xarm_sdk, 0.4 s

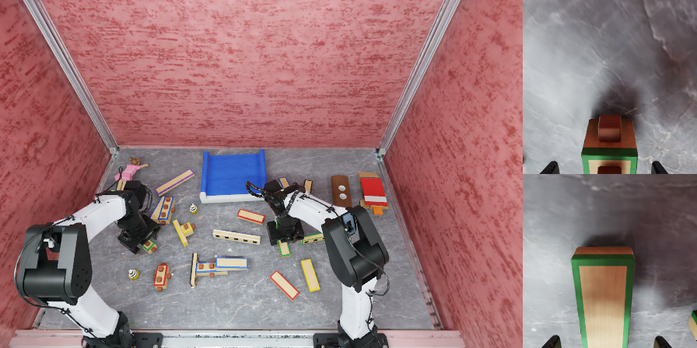R 296 -138 33, -2 -2 -100, 21 -98 1, 58. L 282 305 39, -1 -1 -100, 83 -55 -1, 58. Camera -126 -62 893, 64 0 -77, 0 -100 0
right.set_servo_cartesian([296.4, -137.9, 33.5, 179.3, 1.3, 11.8])
right.set_gripper_position(514)
left.set_servo_cartesian([282.3, 304.6, 39.1, -179.5, 0.7, 56.3])
left.set_gripper_position(513)

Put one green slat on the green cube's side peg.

right.set_servo_cartesian([302.2, -135.3, 18.3, 179.6, 0.1, 11.9])
right.set_gripper_position(511)
left.set_servo_cartesian([285.1, 304.6, 26.0, -180.1, 0.5, 56.3])
left.set_gripper_position(507)
